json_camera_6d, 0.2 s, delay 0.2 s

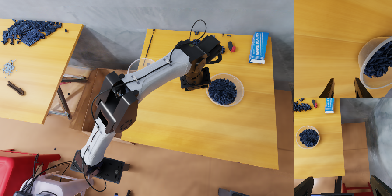R 453 28 373, 22 -11 97, 96 20 -19, 92. L 200 -42 699, 36 34 87, 93 -15 -33, 34. Camera 1221, -12 -36 -92
{"right": {"position": [0.453, 0.028, 0.373], "rotation": [0.171, -0.975, -0.145, 0.961, 0.198, -0.195], "gripper": 0.092}, "left": {"position": [0.200, -0.042, 0.699], "rotation": [-0.019, -0.927, 0.375, 0.933, -0.151, -0.326], "gripper": 0.034}}

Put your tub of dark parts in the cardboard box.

{"right": {"position": [0.453, 0.027, 0.373], "rotation": [0.170, -0.975, -0.146, 0.961, 0.197, -0.195], "gripper": 0.092}, "left": {"position": [0.221, -0.044, 0.690], "rotation": [-0.011, -0.930, 0.368, 0.925, -0.149, -0.350], "gripper": 0.035}}
